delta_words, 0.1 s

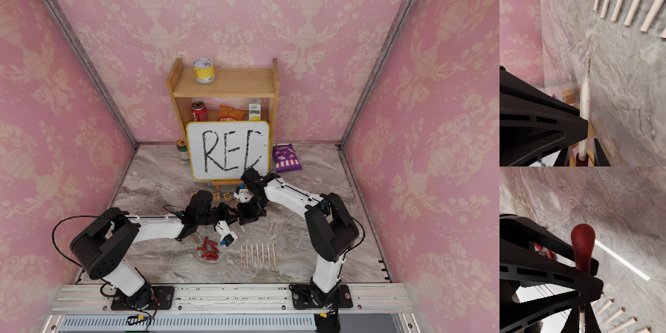R -35 787 358, -47 86 -19, 78 50 37, 5. L -52 794 388, 82 51 27, -46 86 -22, 22. Camera 874, 0 78 63, 100 1 0

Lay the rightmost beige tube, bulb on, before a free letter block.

R right 5 down 4 near 5 tipnear 1 tipright 1 close 5 L left 29 up 11 near 6 tipnear 1 ccw 2 tipleft 2 close 1
